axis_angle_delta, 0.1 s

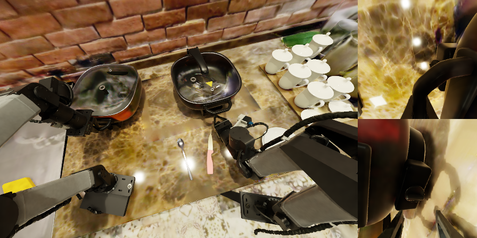R 322 -115 39, 86 34 -38, -22 -43 -88, 45. L 190 397 109, 5 1 -100, 99 10 5, 13. Camera 57 -1 567, 43 11 -90, 14 -99 -6

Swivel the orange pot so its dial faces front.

right position: -1.8 -0.4 0.8; rotation: 0.36 -0.25 0.90 1.1; gripper: 4.5
left position: 0.2 -0.9 0.4; rotation: 0.03 -0.20 0.98 7.4; gripper: 0.0
